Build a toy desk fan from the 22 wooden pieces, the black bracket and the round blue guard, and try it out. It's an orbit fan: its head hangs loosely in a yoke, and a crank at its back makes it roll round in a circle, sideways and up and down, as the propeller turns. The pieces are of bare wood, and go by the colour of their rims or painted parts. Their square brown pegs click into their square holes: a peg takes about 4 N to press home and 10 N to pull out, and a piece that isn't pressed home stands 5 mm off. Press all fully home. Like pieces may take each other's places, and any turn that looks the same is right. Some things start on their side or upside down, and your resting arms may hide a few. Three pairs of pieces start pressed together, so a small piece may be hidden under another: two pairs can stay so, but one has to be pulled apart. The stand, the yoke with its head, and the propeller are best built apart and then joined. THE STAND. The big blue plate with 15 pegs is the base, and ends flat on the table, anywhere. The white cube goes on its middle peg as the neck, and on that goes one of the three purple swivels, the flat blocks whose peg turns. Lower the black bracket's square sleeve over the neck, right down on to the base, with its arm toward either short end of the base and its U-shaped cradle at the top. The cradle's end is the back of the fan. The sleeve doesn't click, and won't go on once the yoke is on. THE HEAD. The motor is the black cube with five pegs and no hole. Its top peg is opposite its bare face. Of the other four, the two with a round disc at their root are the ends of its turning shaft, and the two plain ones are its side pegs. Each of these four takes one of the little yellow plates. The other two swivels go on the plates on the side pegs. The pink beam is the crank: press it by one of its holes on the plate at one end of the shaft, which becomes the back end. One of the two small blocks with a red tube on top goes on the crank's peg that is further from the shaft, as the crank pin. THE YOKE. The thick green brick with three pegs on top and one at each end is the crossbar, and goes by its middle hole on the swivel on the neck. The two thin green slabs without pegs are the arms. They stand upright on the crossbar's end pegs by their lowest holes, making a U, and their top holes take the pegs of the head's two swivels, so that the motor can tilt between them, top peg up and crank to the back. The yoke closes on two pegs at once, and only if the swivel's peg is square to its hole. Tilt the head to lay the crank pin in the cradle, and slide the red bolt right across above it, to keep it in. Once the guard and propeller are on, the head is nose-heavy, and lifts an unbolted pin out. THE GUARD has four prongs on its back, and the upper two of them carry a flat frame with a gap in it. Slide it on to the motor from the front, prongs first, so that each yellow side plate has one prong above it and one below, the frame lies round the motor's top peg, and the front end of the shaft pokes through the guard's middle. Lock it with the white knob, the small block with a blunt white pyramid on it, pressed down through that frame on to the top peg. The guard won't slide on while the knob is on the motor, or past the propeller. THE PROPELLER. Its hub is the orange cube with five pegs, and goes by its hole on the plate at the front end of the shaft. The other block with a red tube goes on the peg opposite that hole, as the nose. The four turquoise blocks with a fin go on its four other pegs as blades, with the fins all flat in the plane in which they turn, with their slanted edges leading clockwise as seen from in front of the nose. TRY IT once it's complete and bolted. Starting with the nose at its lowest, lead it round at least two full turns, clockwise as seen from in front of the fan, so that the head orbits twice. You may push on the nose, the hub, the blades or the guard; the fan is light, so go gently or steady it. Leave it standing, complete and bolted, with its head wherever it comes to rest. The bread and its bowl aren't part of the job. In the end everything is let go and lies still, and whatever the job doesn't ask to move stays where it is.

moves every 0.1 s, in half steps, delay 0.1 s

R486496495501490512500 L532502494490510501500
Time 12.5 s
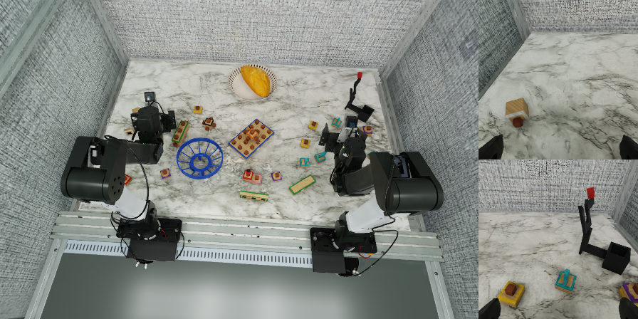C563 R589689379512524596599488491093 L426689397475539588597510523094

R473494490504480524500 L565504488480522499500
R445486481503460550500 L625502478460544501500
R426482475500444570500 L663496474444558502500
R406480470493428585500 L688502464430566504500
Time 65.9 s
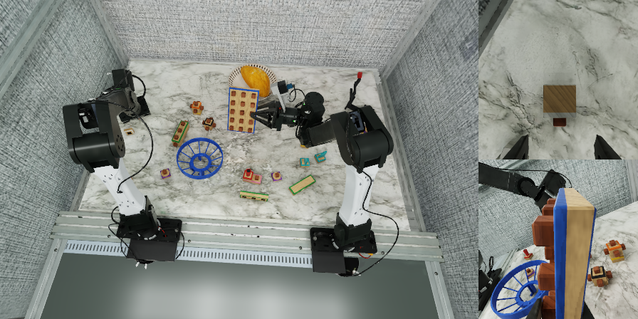C563 R514676386400500505505534594027 L403702407477588542589501546053

L500504498
L502504498
L502504498
L500504498
L500504498
L500504498
L502504498
L502504498
L500504498
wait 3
L498512504
L497520510
L491538521
L486550531502500500500
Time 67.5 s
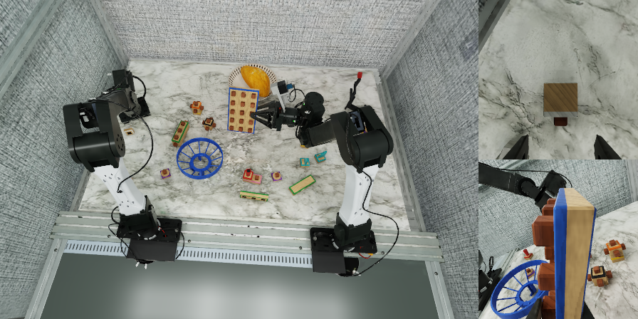C563 R514676386400500505505534594027 L403705406478589540589502545053

L486544537
L485530541510498501500
L482508539512498501500
L482498539514498501500
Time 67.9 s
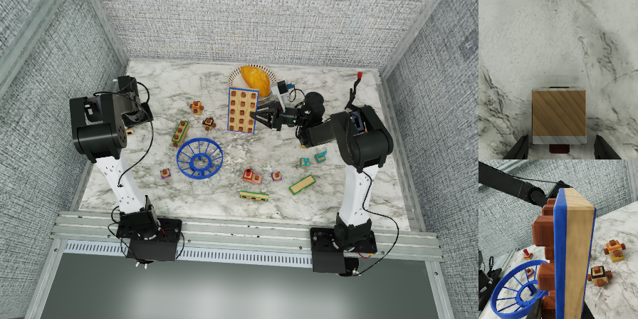C563 R514676386400500505505534594027 L403713409478589539589502545053

L486498527510498501500
L487496521508498499500
L489496517506498500500
L489496515
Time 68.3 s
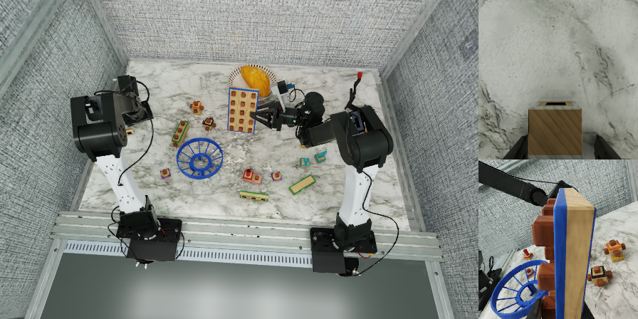C563 R514676386400500505505534594027 L402713410478589541589502545053

L489496515506498500460
L489496515506498500460
L491498513504498500467
L495498510504500500471
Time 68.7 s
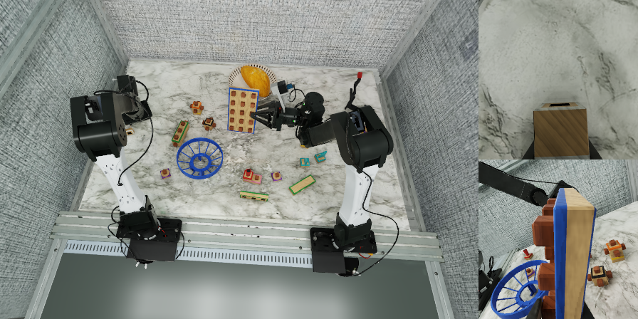C563 R514676386400500505505534594027 L401713411477588542589501546031

L498498506502500500471
L500498504502500500471
hold
hold
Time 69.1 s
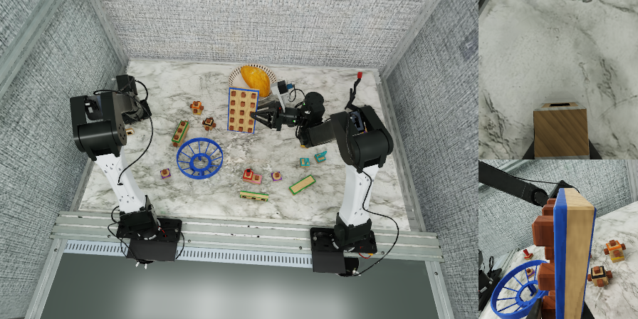C563 R514676386400500505505534594027 L401713412477588542589501546031

L502484500
L502472500
L516432493502500496490
L533398484504500494490
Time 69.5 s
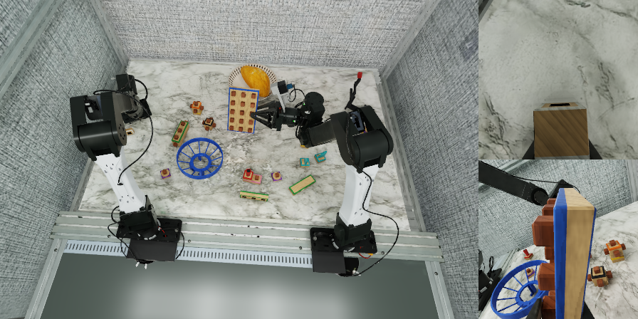C563 R514676386400500505505534594027 L401712413477588542589501546031

L572368461520500475490
L605352447535496458490
L640372425540498437490
L659404414537500425490
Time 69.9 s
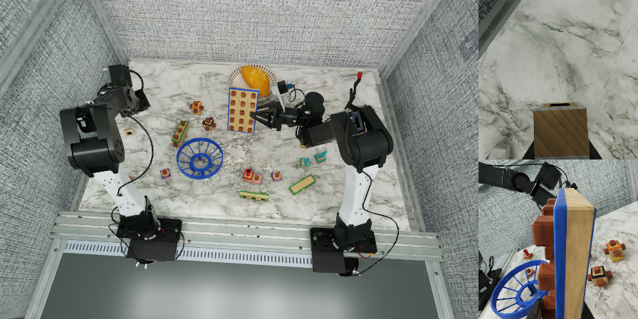C563 R514676386400500505505534594027 L410689406488582557587481545031

L669432413529504414490
L671438419524508408490
L673434423518512405490
L677434423514516403490
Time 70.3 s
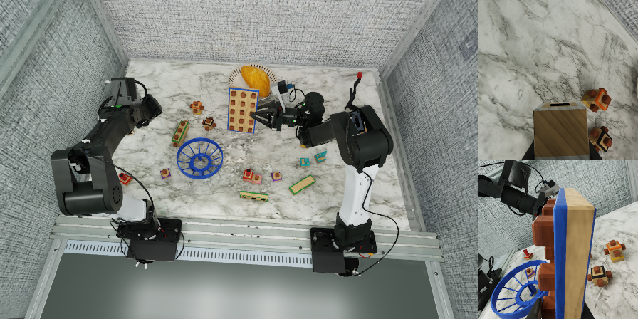C563 R514676386400500505505534594027 L433680392521571567572442538031

L681438420504522402490
L679444418496528402490
L677448419486532405490
L677450419480538409490
